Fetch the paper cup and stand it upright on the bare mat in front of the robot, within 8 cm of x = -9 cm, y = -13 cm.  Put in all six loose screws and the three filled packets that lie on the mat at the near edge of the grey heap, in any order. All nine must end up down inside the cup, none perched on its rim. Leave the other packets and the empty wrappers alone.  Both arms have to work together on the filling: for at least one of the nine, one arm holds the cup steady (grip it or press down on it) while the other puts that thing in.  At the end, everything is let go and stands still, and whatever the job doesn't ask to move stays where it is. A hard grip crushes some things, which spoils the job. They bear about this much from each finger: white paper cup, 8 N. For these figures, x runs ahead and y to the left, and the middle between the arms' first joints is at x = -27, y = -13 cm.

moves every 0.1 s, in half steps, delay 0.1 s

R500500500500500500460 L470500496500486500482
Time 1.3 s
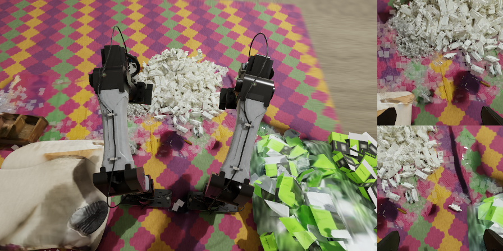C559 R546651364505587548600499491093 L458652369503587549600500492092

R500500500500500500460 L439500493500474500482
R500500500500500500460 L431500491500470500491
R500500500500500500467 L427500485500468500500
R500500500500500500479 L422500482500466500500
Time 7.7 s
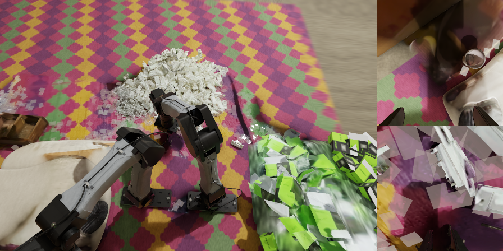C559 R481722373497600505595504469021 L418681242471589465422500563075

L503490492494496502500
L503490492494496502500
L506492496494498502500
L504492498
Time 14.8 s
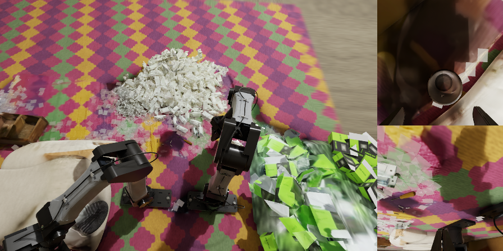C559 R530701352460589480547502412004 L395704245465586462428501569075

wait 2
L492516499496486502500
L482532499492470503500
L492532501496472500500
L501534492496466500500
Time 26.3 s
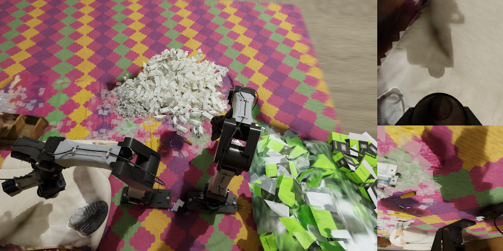C559 R530701352460589480547502412003 L385687295452581467445501583051

L504492506494502504500
L502494500494500504500
L502494496
L502494494
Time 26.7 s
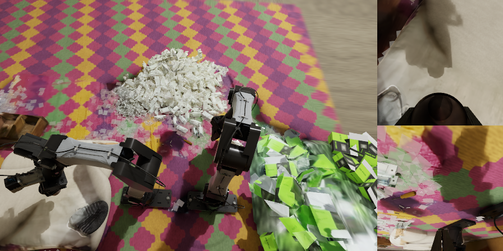C559 R530701352460589480547502412003 L385687297451581468447502585051

L502494494
L502494494
L500494496
L498494498
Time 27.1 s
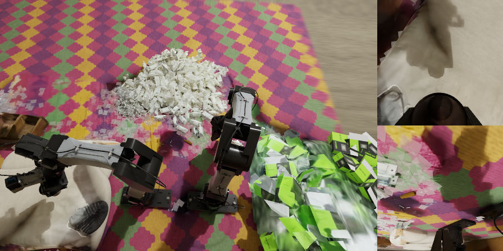C559 R530701352460589480547502412003 L386687296451580466446503584051

L498496498
hold
hold
hold
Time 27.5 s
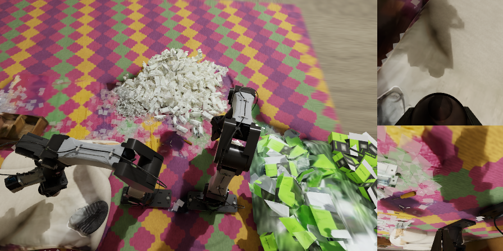C559 R530701352460589480547502412003 L386686296450579465446503584051

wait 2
L506500532502510500500
L513500561502522500500
L518498579502530500500
L522500581500530498500
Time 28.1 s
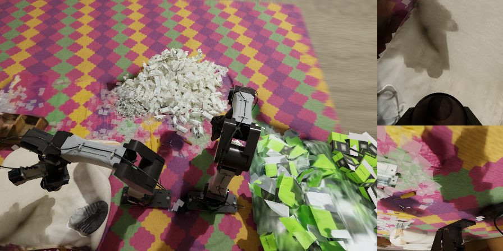C559 R530701352460589480547502412003 L386686302447579470453502588051

L522502583500532496500
L522504579500530496500
L524504576500530496500
L528502578500530496500
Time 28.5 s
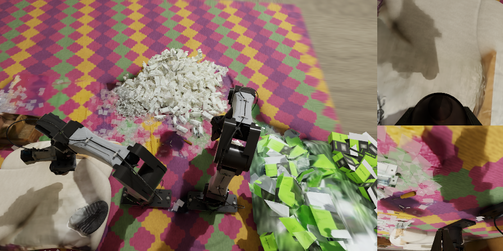C559 R530701352460589480547502412003 L390685318441579482473502596051

L530502576500530498500
L534502574500530498500
L538502573498532498500
L539502571498530498500
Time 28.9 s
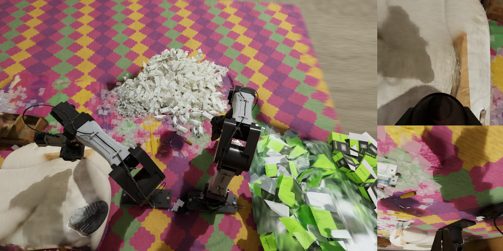C559 R530701352460589480547502412003 L395686332439579493492502600051

L543502569498530498500
L547500567498530498500
L547500563498530498500
L551500560498530498500
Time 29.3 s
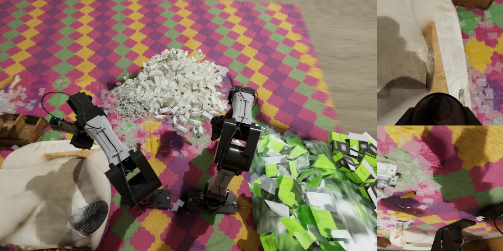C559 R530701352460589480547502412003 L403686344439579505511502599051

L555500560498532498500
L557500558498530498500
L560500554498530498500
L564500551500532498500
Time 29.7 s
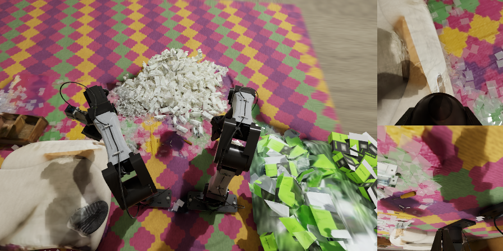C559 R530701352460589480547502412003 L411686353441579515527502596051

L562500549500530500500
L568500545498532500500
L572500545498532498500
L569500541498530498500
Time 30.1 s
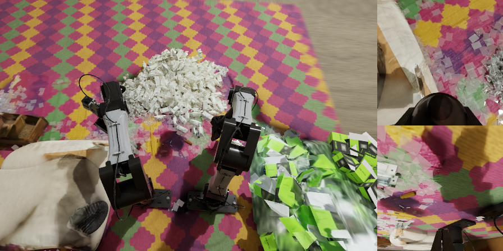C559 R530701352460589480547502412003 L424686363446579527547502588051

L573500537498532500500
L577500534498534500500
L570500529498532500500
L572500525498534500500
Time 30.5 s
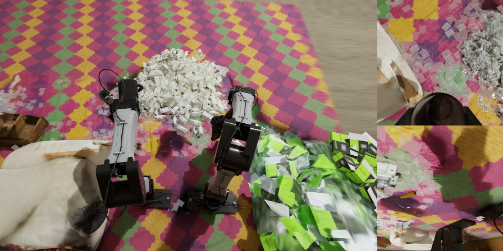C559 R530701352460589480547502412003 L437686369451579537562502578051

L576500522498538500500
L563502517498532500500
L567502513498536498500
L575504512498542498500
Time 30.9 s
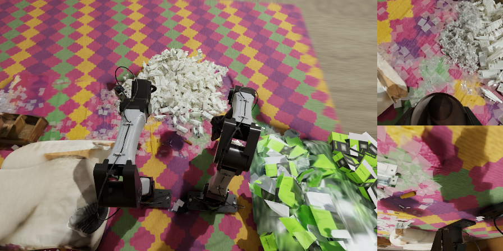C559 R530701352460589480547502412003 L448685372458579545575502567051

L561504509498536498500
L565504505496540498500
L573506505494546500500
L586508502496554500500
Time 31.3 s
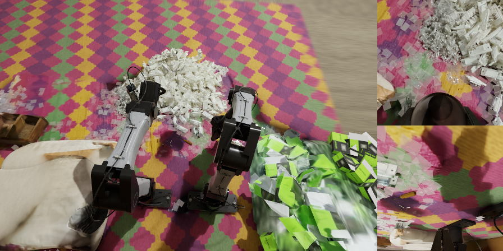C559 R530701352460589480547502412003 L457685373466579552585502553051

L588510499496556500500
L585514490494556500500
L583516486494558500500
L579518478496558500500
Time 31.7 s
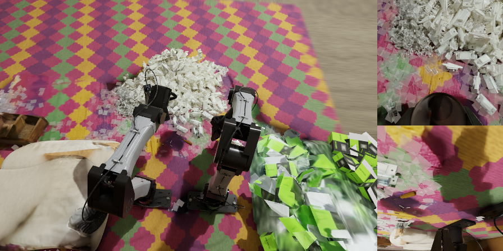C559 R530701352460589480547502412003 L471687372483579559597502525051

L574518472496560500500
L570520465496560500500
L569520463496560500500
L565524457496562500500
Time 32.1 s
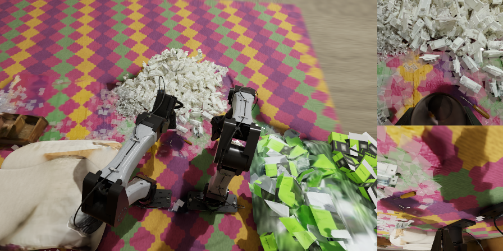C559 R530701352460589480547502412003 L480689368498579562600502502051

L561524455496562500500
R490500495492512505497 L557526452496562500500
R479498492485526511497 L554524450496564500500
R479500492487524511497 L550524448496564498500
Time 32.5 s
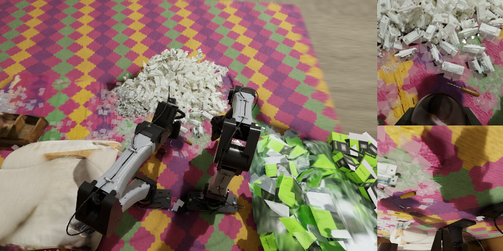C559 R530701351458589480545501411003 L487693361516579559596502472051

R483502493491518509497 L548522446498566498500
R487504493492512507497 L546524446500566498500
R489504493494508506497 L542524447500566498500
R489504493494506506497 L538526449502566496500
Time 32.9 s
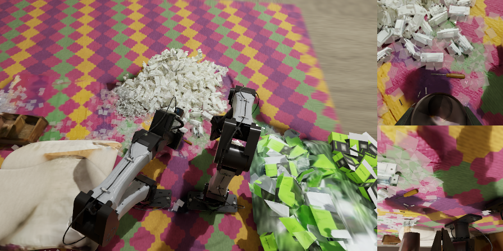C559 R529700352456588481539500408003 L492696354530580553586502449051

R489506491494504506497 L536528449502566496500
R491504493496504504497 L533534453504566496500
R496504496 L533536455504566494500
L531540462504562494500
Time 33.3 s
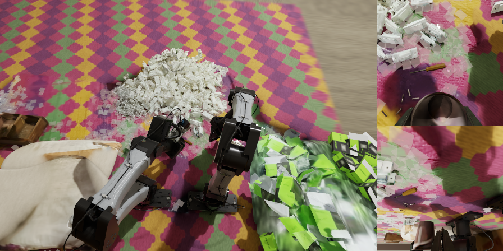C559 R528701351454586480538499407003 L495702347544579542568502426051

L530536466504558494500
L526530472504550494500
L522526476502542494500
L521522482502536494500
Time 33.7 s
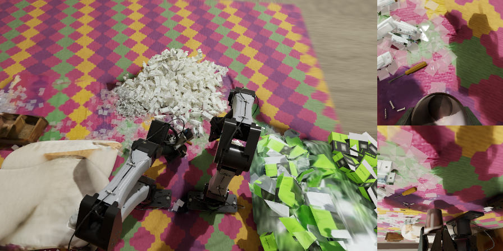C559 R528701351453586480537499407003 L498709342554578531546503411051

L517520485500530494500
L515516487500524494500
L513514487500522494500
L513514487498520494500
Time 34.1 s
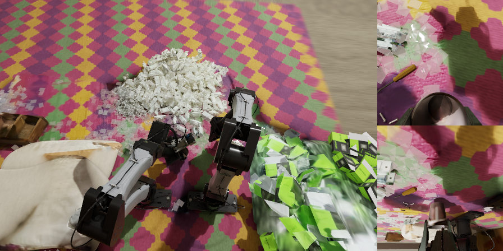C559 R528701351453586480537499407003 L500712341557578526537504407051

L513516487498520494500
L511512491497516492500
L509506491497512492500
L508500493495508492500
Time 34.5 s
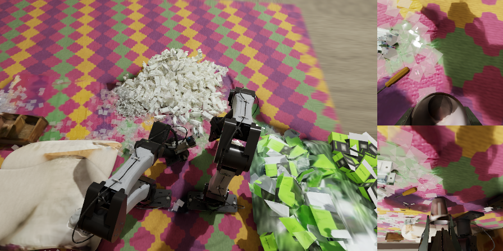C559 R528701351453586480537499407003 L500715340559578522530504405051

L508498493496508494500
L506498496496506494500
L506496496498506494500
L506494498498504494500
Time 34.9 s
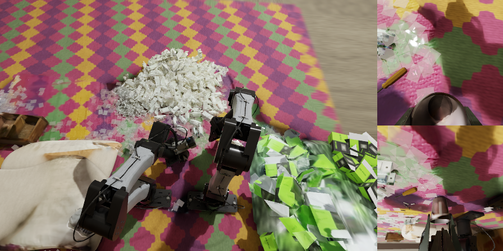C559 R528701351453586480537499407003 L501715340560577521529503404051

L506494498
L504496498
L502496500
L500496502
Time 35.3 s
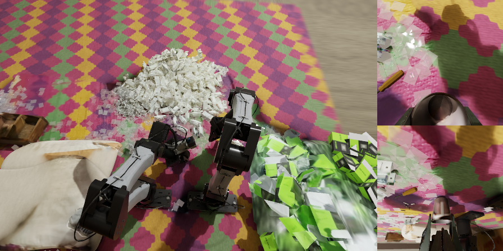C559 R528701351453586480537499407003 L501715339562576519527501404051

L500496504
L500496504
L500496504
L500496504
L500496504
L500496504
L500496504
L500498504
hold
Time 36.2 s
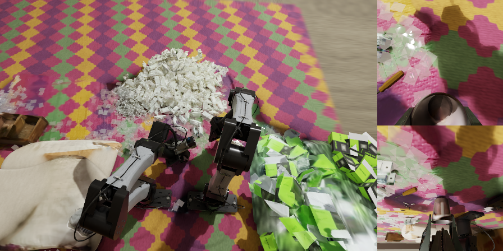C559 R528701351453586480537499407003 L501714339562576519527501404051

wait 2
L498504500
L498508500498500502500
L496510498496500504500
L496512498496500504500
L496512498496500506500
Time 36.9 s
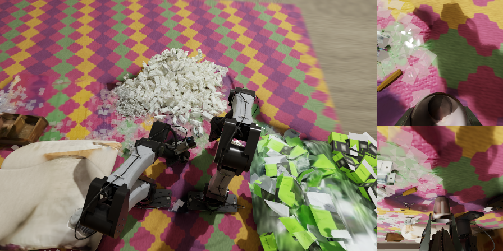C559 R528701351453586480537499407003 L501715339561577517528500404051

L496512498496500506500
L496512498496500506500
L498512496496500504500
L500500500500500500500
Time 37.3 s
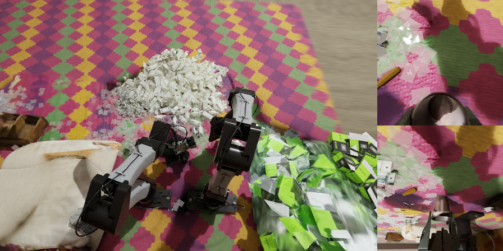C559 R528701351453586480537499407003 L501716339560578516528499404051

hold
hold
hold
L500500500500500500523
L500500498500500500523
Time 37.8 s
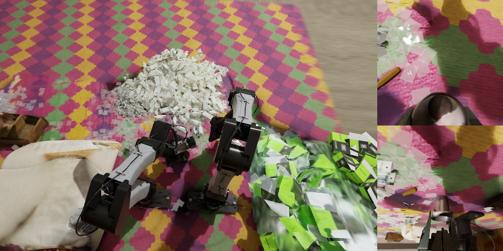C559 R528701351453586480537499407003 L501716339560578516528498404063

L500500500500500500511
hold
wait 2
L502500500505500486500
L502498500510500469500
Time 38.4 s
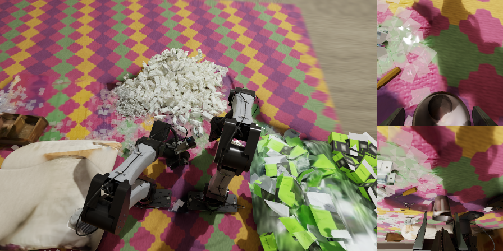C559 R528701351453586480537499407003 L501716340561578518529499404074

L503502492511502457500
L508508475506508451500
L512506471508512447500
L514500471510512445500
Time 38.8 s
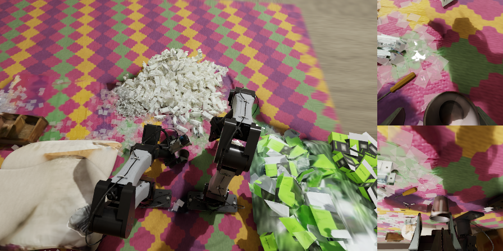C559 R528701351453586480537499407003 L500715344575560528533503406074

L516502467503512460500
L515504465496512474500
L512504471495510486500
L506508475493506492500
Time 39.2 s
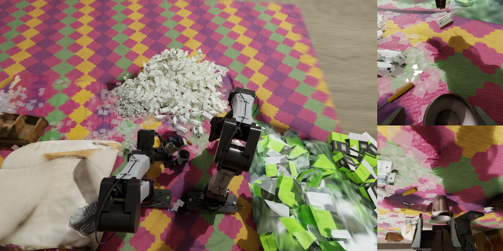C559 R528701351453586480537499407003 L501714342584547527530502405074

L504512480494504494500
L502512480494504496500
L501512484496502496500
L501506490
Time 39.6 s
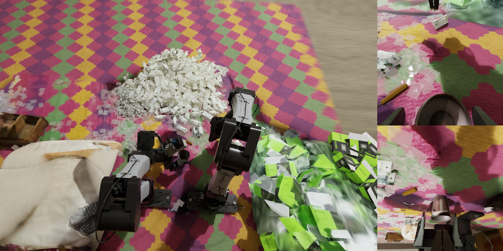C559 R528701351453586480537499407003 L502715340585546525528499404074

L502504494
hold
hold
hold
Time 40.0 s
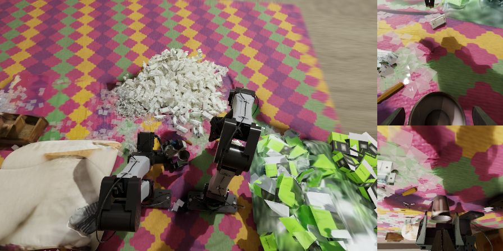C559 R528701351453586480537499407003 L502715340586545524528499404074

R471502488498500502497 L500500500500500500476
R442504478 L500500500500500500476
R428502471496500504497 L500500500500500500489
R418500472497504508497
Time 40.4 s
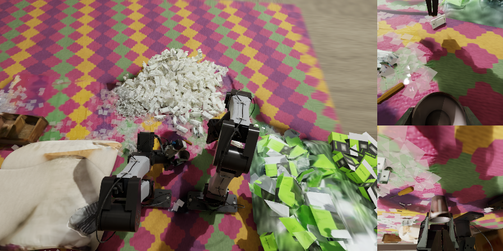C559 R522702348454586479539498408003 L502715340586545525528499404051

R418504474497506508497
R420506474495508510497
R441500482495508508497
R453504486495508508497
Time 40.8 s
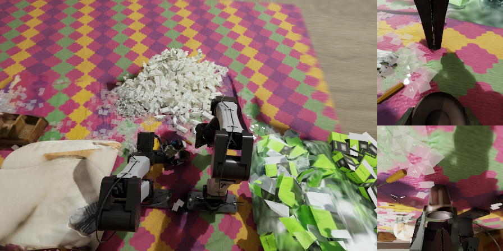C559 R511704344452585478540499408003 L502715340586545525528499404052

R457508487494508506497
R459510485494506506497
R463506487494506506497
R467504488496504506497
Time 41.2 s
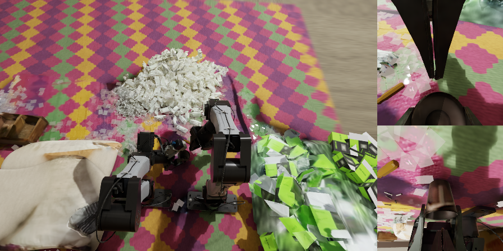C559 R507707342451585478538498408003 L502715340586545525528499404052

R471502490496504506497
R473502490496504506497
R473502490496502506497
R473502490498502506497
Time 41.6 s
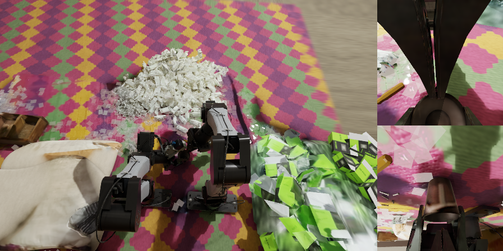C559 R504708341450584478538498407003 L502715340586545525528499404051

R475500492
R481496493
R486494495
R488494497
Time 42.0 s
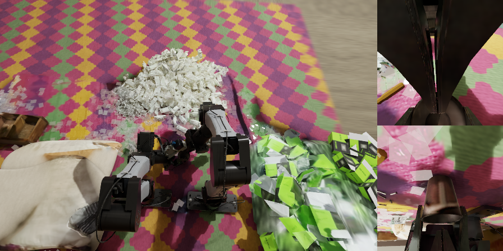C559 R502709340450584478537498407003 L502715340586545525528499404051

R488496497
R488496497
R492496497
R496496498
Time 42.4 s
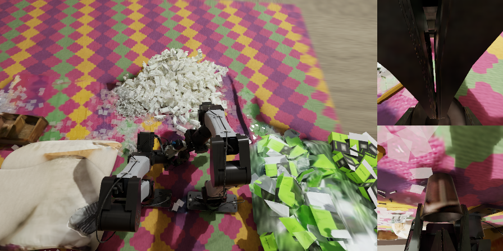C559 R501709340449583478537498407003 L502715340586545525528499404051

hold
hold
hold
R498506498
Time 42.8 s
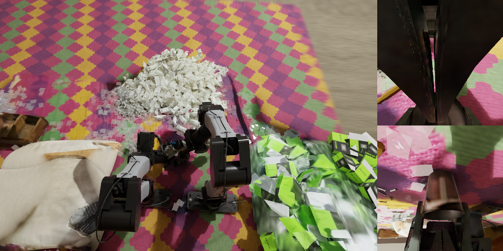C559 R501708340448583478537499407003 L502715340586545525528499404051

R494512498
R494514496
R496512496
R496512496
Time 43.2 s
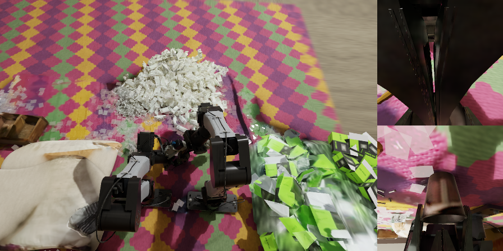C559 R500710340448583479537499407003 L502715340586545525528499404051

R494514496
R494516494
R496514494
R496514494
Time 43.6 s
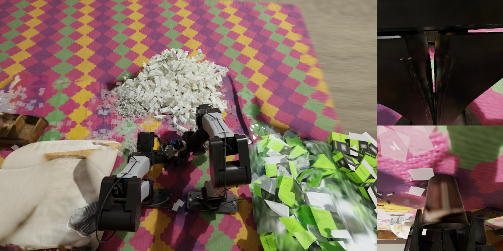C559 R499712339448583479537500407003 L502715340586545525528499404051

R494516496
R494518494
R496514494
R500510496
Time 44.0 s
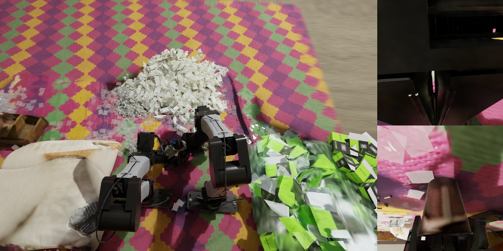C559 R498714339448583479537500407003 L502715340586545525528499404051

R500506498
R500506498
R500506498
R502506498
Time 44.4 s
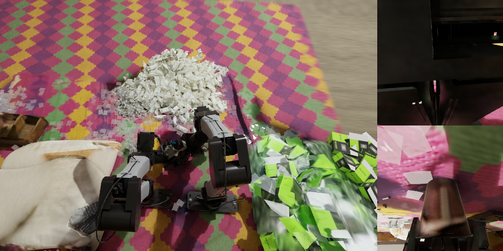C559 R498714339448583479537500407003 L502715340586545525528499404051

R502506498
R502506498
R502504500
R500504500
hold
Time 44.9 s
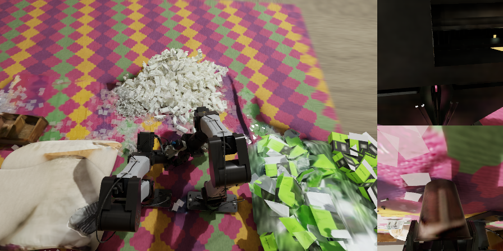C559 R498715339448583478537499407003 L502715340586545525528499404051

hold
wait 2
R500500500500500500514
R500500500500500500507
hold
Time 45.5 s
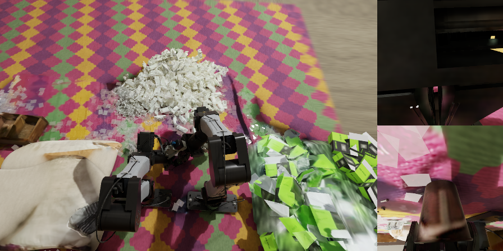C559 R498715339448583478537499407013 L502715340586545525528499404051

hold
hold
hold
hold
